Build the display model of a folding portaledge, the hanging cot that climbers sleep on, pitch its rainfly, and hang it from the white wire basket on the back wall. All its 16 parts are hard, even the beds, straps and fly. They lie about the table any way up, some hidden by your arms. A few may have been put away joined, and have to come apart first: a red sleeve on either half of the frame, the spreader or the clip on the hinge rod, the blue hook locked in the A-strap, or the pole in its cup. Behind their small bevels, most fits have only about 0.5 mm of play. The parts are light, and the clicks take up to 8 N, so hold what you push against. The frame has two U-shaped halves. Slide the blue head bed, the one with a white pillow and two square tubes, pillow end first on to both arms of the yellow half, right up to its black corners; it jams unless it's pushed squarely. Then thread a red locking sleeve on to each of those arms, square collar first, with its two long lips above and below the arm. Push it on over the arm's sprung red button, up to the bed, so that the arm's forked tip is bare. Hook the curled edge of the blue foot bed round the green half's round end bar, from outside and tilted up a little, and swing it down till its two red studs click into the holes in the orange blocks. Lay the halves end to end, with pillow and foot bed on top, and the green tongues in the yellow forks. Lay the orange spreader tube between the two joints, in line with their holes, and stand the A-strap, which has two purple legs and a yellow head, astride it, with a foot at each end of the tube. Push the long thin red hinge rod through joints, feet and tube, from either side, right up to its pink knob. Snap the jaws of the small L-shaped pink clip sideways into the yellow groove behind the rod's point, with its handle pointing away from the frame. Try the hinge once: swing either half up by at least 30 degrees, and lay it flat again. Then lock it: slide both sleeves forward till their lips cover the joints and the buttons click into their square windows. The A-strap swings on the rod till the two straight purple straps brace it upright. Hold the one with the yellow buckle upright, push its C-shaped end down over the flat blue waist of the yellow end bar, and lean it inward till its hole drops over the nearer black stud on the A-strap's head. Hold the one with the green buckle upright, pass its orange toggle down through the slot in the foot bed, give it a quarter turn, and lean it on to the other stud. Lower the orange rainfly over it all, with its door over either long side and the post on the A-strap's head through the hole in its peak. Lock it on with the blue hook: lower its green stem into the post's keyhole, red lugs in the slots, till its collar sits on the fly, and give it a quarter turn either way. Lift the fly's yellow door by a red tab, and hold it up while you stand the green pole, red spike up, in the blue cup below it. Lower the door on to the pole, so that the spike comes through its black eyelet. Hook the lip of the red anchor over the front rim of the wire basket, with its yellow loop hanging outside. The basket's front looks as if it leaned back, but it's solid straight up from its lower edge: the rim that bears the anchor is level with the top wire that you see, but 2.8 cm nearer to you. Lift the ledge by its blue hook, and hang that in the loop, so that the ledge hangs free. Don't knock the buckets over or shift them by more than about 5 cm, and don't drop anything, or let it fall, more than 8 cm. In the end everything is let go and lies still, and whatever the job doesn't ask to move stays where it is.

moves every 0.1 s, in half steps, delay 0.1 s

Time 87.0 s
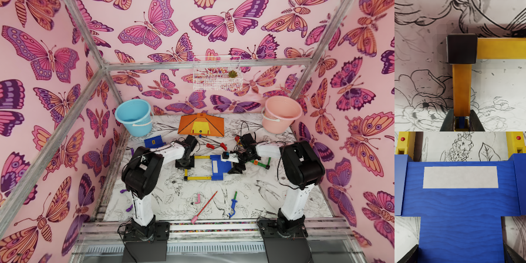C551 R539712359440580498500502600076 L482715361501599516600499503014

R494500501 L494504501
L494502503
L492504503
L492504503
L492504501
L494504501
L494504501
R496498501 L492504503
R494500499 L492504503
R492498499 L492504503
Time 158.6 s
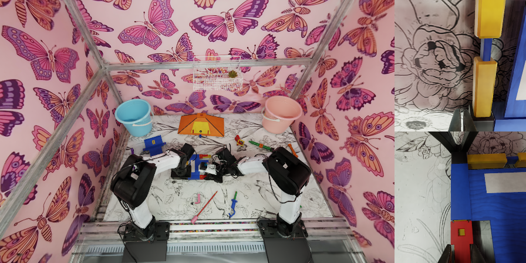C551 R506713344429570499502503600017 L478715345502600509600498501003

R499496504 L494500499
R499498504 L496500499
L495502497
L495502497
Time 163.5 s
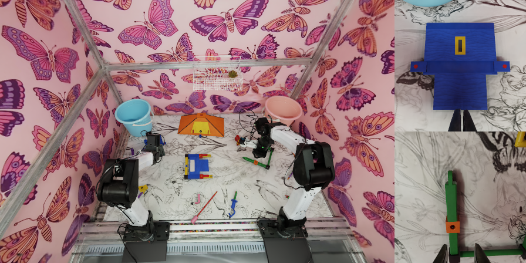C551 R578699369499600504547497588024 L435703384478574564593497536003

R513506471487502496500
R508506476489502498500
R505506483492500499500
R502506489
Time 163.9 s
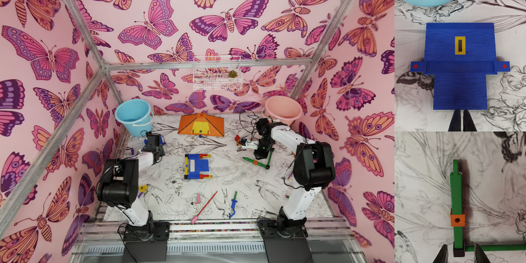C551 R580699367500600499548501588024 L435703384478574564593497536003

R501504494
R500504498
hold
hold
R498524500500500500518
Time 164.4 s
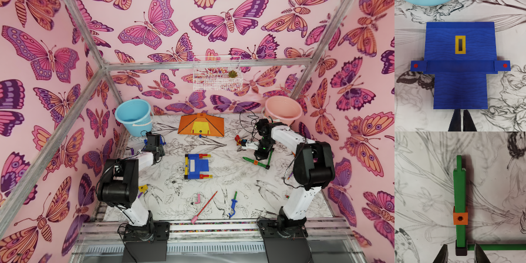C551 R581700366500600497547502588024 L435704384478574563593497536003

R498542500502500502518
R497552505504498501510
R496544513507498503500
R494532523511498502500
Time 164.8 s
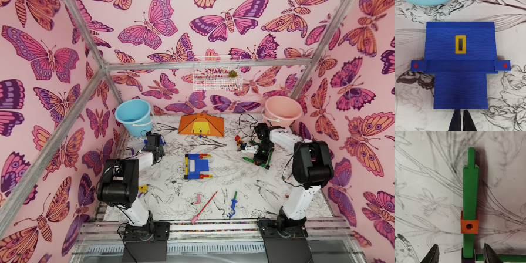C551 R581706363501600494547505588042 L435704384478574563593497536003

R494524525511500502500
R496522521511500502500
R495516517509500503500
R497514515507500503500
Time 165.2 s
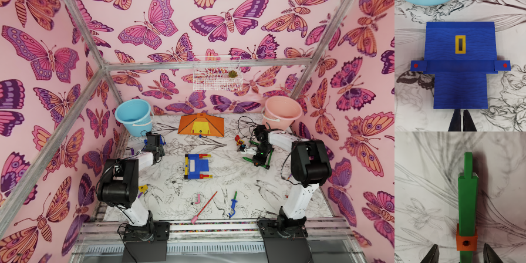C551 R581711364500600496547504588042 L435704384478574563593497536003

R497514515507500503500
R497518515507500503500
R496518511
R494512513
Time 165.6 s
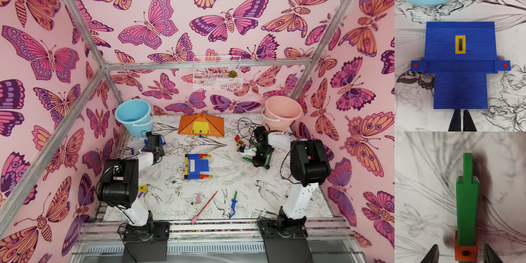C551 R581713364500600496547503588042 L435704384478574563593497536003

R494504513507500503500
R495500515507500503500
R496500513
R496500511
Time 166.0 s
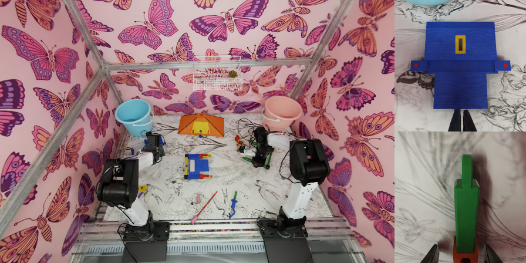C551 R581714365500600497547503588042 L435704384478574563593497536003

R496500511
R496500509
R495500505
R496498503
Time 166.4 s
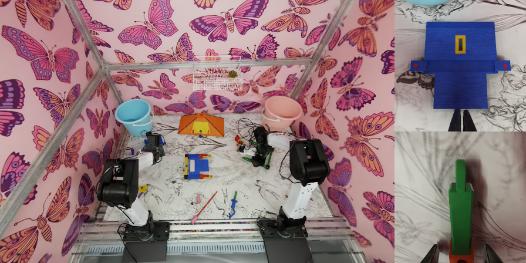C551 R580714366500600499547501588042 L435704384478574563593497536003

hold
hold
hold
hold
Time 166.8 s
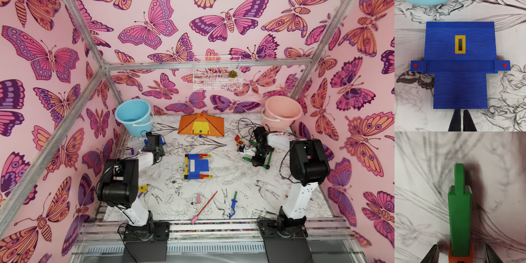C551 R580714366499600499547501588042 L435704384478574563593497536003

R500500500500500500466
R500500500500500500466
R500500500500500500483
R500500500500500500489
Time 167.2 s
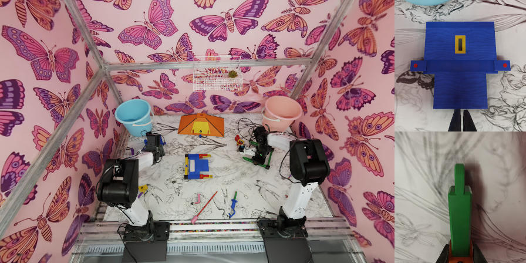C551 R580714366499600499547501588020 L435704384478574563593497536003

R500500500500500500489
R500500500500500500489
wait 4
R500476498
R498454498
R489430494498496500490
R478410490500492500490
R450392481504484499490
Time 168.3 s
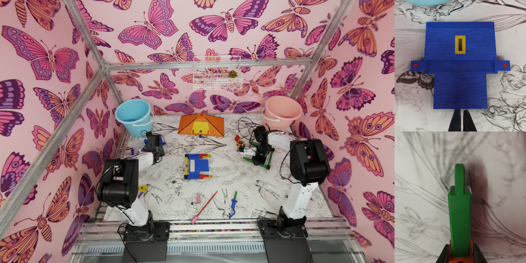C551 R580711365499600496547504588020 L435704384478574563593497536003

R425386467504474499490
R413400457502470500490
R421418455502472500490
R435434457500478498490
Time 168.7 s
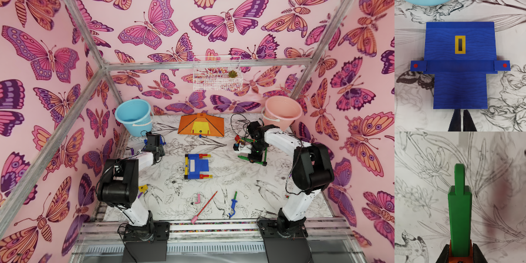C551 R568698361499600498533503594020 L435704384478574563593497536003

R436460459502478498490
R429478464504478499490
R431492468506478501490
R437514469506480501490
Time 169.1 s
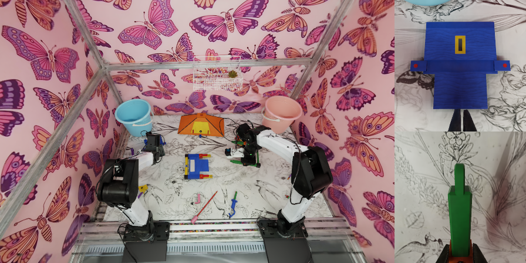C551 R556695354500600495519505598020 L435704384478574563593497536003

R442532474507482503490
R444538482509484503490
R445542489509486504490
R450542495509488504490
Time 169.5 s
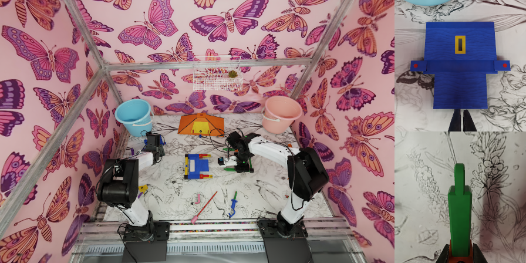C551 R548701347501600495507505600020 L435704384478574563593497536003

R459542497507492503490
R465536500507494503490
R470526503507496503490
R477522506507498503490
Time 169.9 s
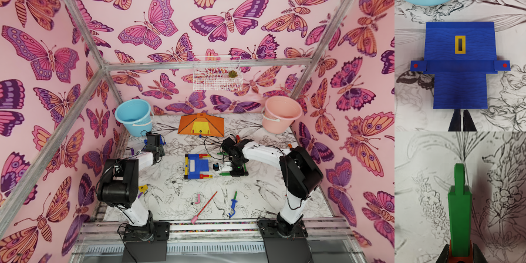C551 R543708345501600496501504600020 L435704384478574563593497536003

R485520507
R489520506
R491518504
R491518504
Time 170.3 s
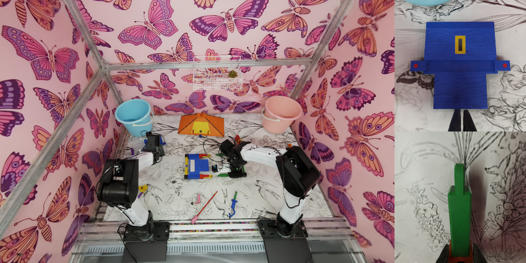C551 R542711345500600497500503600020 L435704384478574563593497536003

R491518504
R491514504
R491508504
R491504504
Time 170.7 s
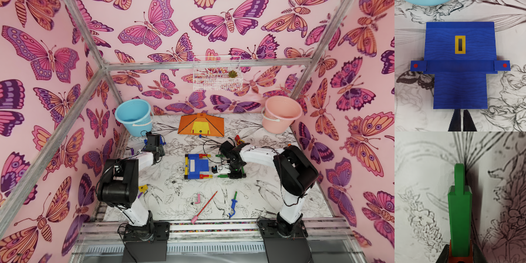C551 R541714345500600497500503600020 L435704384478574563593497536003

R492502503
R494502501
R496502501
hold
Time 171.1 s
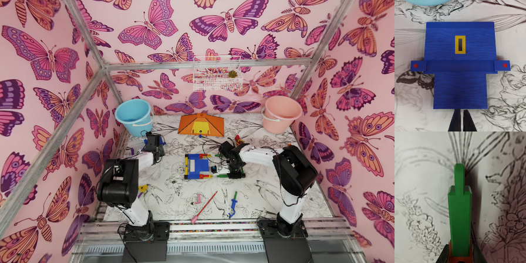C551 R541714345499600498500502600020 L435704384478574563593497536003

hold
hold
hold
R502500500500500498515 L500498500500500500540
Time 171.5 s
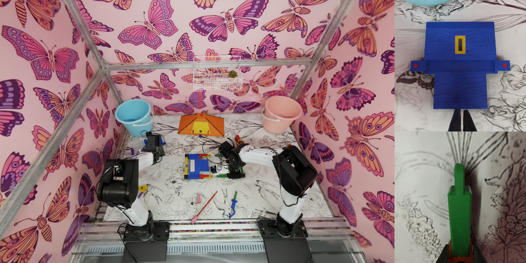C551 R540714345499600498500502600020 L435704384478574563593497536003

R502500500500500498515 L500498500500500500540
R502500500500500498512 L500500500500500500540
L500500500500500500540
L500500500500500500540
